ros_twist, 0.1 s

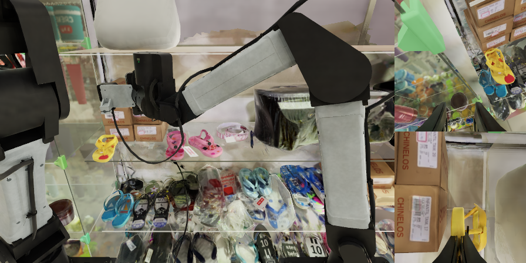R 334 165 213, 91 42 1, -3 4 100, 4. L 198 380 284, 80 -2 -60, -24 -93 -28, 25. Camera -250 -3 336, 91 1 -41, 0 -100 -1

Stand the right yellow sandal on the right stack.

right_twist: {linear: {x: 0.069, y: 0.003, z: -0.023}, angular: {x: -0.04, y: 0.05, z: -0.08}}
right_gripper: {position: 0.000}
left_twist: {linear: {x: 0.000, y: 0.000, z: 0.000}, angular: {x: 0.00, y: 0.00, z: 0.00}}
left_gripper: {position: 0.024}
